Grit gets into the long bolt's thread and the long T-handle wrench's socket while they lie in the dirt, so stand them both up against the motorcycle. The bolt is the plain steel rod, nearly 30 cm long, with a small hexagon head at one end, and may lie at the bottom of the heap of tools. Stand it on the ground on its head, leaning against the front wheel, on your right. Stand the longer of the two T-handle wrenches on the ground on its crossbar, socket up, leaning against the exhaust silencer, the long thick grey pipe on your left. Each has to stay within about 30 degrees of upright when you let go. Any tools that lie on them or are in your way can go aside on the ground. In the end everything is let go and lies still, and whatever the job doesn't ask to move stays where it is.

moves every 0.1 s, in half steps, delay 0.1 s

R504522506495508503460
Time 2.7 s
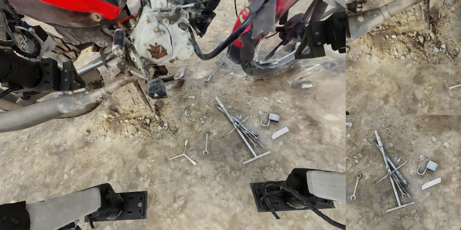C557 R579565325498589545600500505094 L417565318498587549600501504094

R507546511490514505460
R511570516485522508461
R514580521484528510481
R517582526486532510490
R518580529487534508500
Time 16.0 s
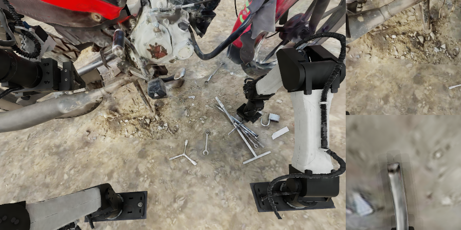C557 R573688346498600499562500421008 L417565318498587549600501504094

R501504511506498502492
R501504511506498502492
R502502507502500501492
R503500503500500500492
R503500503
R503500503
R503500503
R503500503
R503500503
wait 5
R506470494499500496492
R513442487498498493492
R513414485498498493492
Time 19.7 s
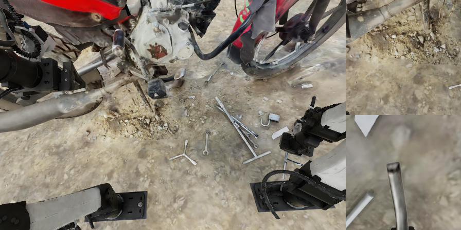C557 R603673297508600504588495453008 L417565318498587549600501504094

R539530498516474484492
R530548523516478484492
R523552526513486487492
R525532533514492488492
R531520540517496487492
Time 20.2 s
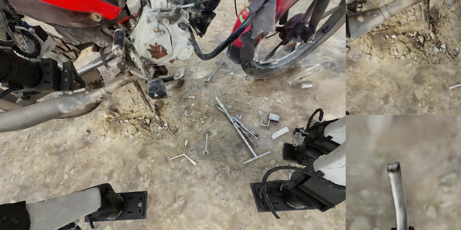C557 R606682292509599506593494463008 L417565318498587549600501504094

R530516537515498486492
R520514523512498489492
R510512514509498492492
R508506513509500492492
R510502514507500492492
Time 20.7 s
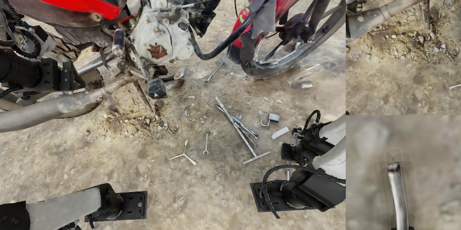C557 R609687295512599510593493464008 L417565318498587549600501504094

R510496514506500494492
R510492516506500494492
R506490513506500494522
R505492510506500496522
R503492509506500496517
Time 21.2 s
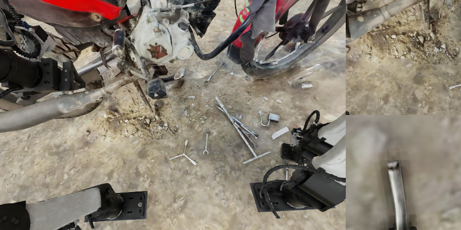C557 R610689296513599511593492464012 L417565318498587549600501504094

R502492507
R502492507
R500492506
R498494499501500498500
R494494494498502499500
R491494489
R488494486496504501500
R490494486
R490494486
R490494486
R490494486
R489494488
R489494488
R492494487
R490494486
R491494489
R490494486
R492494487
R491494489
R490494486
R488476498498502499500
R487456508500500500500
R475440519498494499500
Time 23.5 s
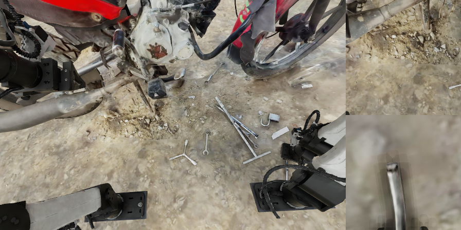C557 R610688296513598512593492464029 L417565318498587549600501504094

R463428530498488499500
R443438526493478502500
R431450511487472506500
R430462502483468507495
R433464505481462506495
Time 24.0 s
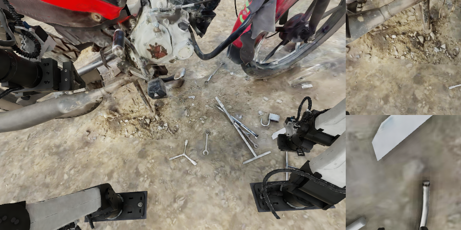C557 R605678305512598515597492477029 L417565318498587549600501504094

R439466514484458503500
R446466524487454502500
R448468525489452503500
R446470524489452503500
R444472524488450504500
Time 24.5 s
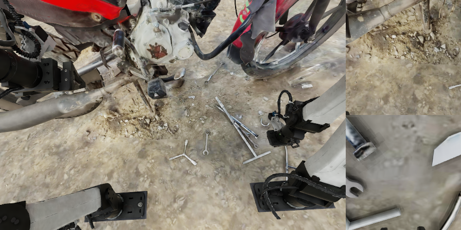C557 R593675310505600508600494508024 L417565318498587549600501504094

R441472525488450504500
R442474523487450506500
R439478520487450506500
R439486514487456508500
R439492507487460508500
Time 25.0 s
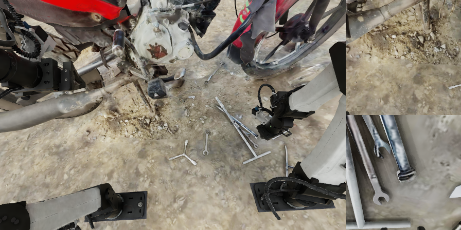C557 R584672318502600504592496538024 L417565318498587549600501504094

R454498493487474508500
R463504492490486505500
R470508494494494504500
R472508503499496504500
R474508508
